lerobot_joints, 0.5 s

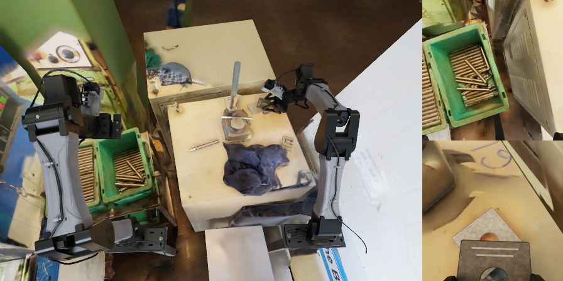R joints -1 140 116 -47 -43 -67, 538 -204 54, 26 68 -69, 95 -31 4, 54. L joints 12 78 100 -85 7 11, 276 353 303, 45 -1 -89, -1 -100 1, 92. Camera -89 45 908, 46 0 -89, -2 -100 -1
{"right_j1.pos": -0.9, "right_j2.pos": 139.7, "right_j3.pos": 115.8, "right_j4.pos": -46.9, "right_j5.pos": -42.7, "right_j6.pos": -66.9, "right_grip.pos": 59, "left_j1.pos": 12.4, "left_j2.pos": 77.6, "left_j3.pos": 99.6, "left_j4.pos": -85.2, "left_j5.pos": 7.3, "left_j6.pos": 11.2, "left_grip.pos": 100}

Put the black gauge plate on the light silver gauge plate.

{"right_j1.pos": 1.9, "right_j2.pos": 143.0, "right_j3.pos": 119.2, "right_j4.pos": -48.2, "right_j5.pos": -43.9, "right_j6.pos": -64.4, "right_grip.pos": 15, "left_j1.pos": 12.4, "left_j2.pos": 77.6, "left_j3.pos": 99.6, "left_j4.pos": -85.2, "left_j5.pos": 7.3, "left_j6.pos": 11.2, "left_grip.pos": 100}
